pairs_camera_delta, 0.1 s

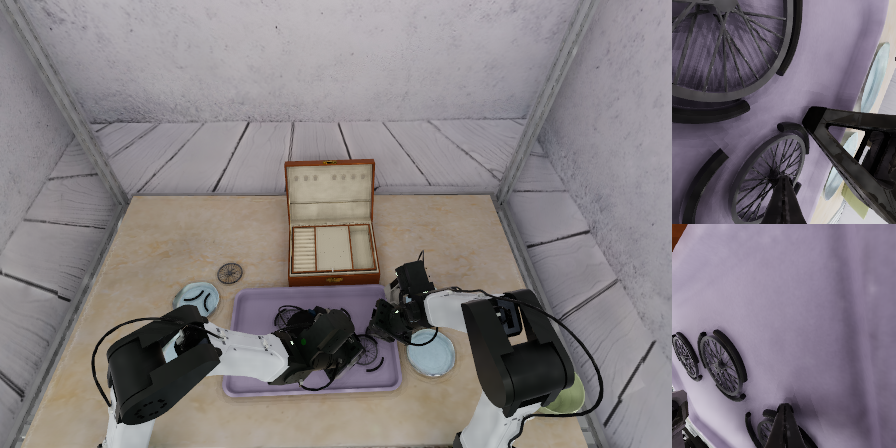R 79 247 919, -57 41 72, 78 54 31, 0. L 56 280 882, 61 18 77, 60 -74 -30, 0. Camera 869, 1 -66 -75

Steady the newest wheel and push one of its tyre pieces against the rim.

R: position x=+3 y=-12 z=+1 rotation rx=-1.4 ry=-1.2 rz=-0.4 | L: position x=-11 y=+18 z=+8 rotation rx=-2.6 ry=-2.4 rz=+2.7
